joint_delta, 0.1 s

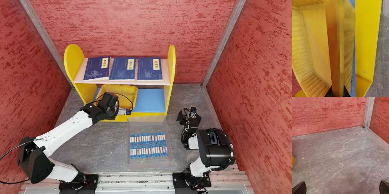R joints -1 91 15 62 11 6, 372 -344 115, 95 -21 -23, -23 -97 -5, 93. L joints -35 85 71 -39 -21 69, 351 129 208, 66 -4 -75, -74 11 -66, 11. Camera -118 -62 887, 63 0 -77, -1 -100 -1

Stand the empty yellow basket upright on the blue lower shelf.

L505509479562513515489
